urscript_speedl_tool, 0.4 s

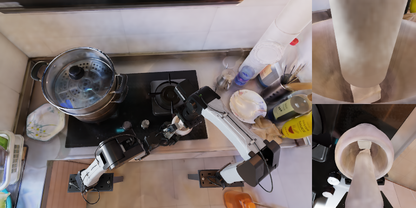R 127 754 221, -13 99 -5, 52 3 -85, 34. L 125 885 223, 84 19 51, 52 0 -85, 65. Camera 924, 0 93 37, 100 0 0

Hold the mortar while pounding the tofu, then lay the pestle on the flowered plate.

speedl(in_tool([0.071, 0.052, -0.151, 0.49, 0.26, -0.02]), a=5) # right
rq_move(192) # right
speedl(in_tool([0.000, 0.000, 0.000, 0.00, 0.00, 0.00]), a=5) # left
rq_move(85) # left
